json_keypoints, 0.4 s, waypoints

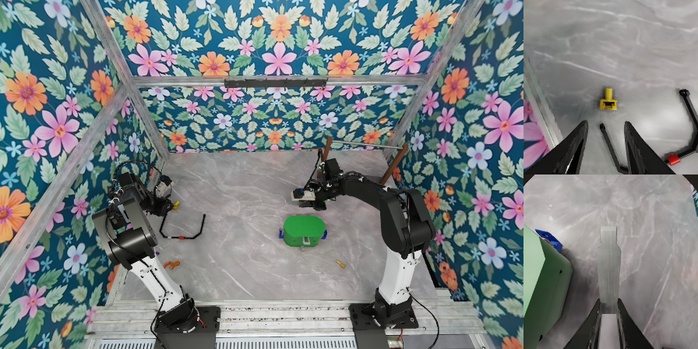R 385 -90 79, 11 63 -77, 97 10 22, 19. L 402 459 59, 45 -23 -86, -46 -89 0, 47. Camera -114 71 888, 63 0 -78, -2 -100 -1
{"right": {"points": [371.9, -165.5, 171.0, 365.7, -91.7, 74.5, 403.9, -87.6, 83.2]}, "left": {"points": [348.3, 487.0, 162.7, 386.4, 429.9, 58.8, 417.4, 489.0, 59.2]}}

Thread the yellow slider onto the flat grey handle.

{"right": {"points": [388.1, -147.3, 175.9, 389.0, -65.4, 87.7, 407.6, -61.5, 93.7]}, "left": {"points": [348.3, 487.0, 162.7, 386.5, 430.1, 58.8, 417.3, 488.8, 59.2]}}
